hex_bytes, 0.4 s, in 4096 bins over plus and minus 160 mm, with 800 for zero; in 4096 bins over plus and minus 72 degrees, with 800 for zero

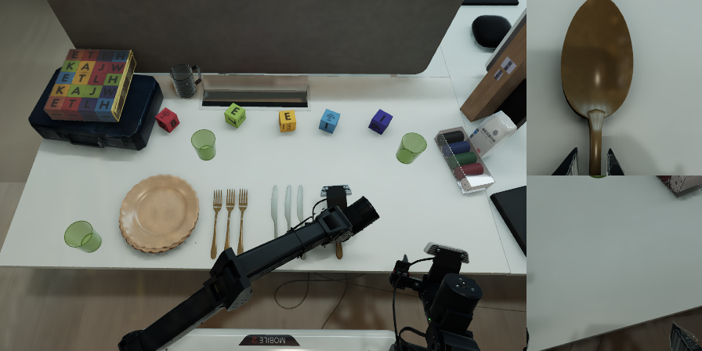R 361 802 200, 21 61 76, 97 -1 -26, 87. L 200 930 358, 17 87 47, 98 -18 -2, 17. Camera 958, -1 88 47, 100 1 0

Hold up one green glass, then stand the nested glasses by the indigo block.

9A5795B627D28D18100008B65EA5448008727A6CE4
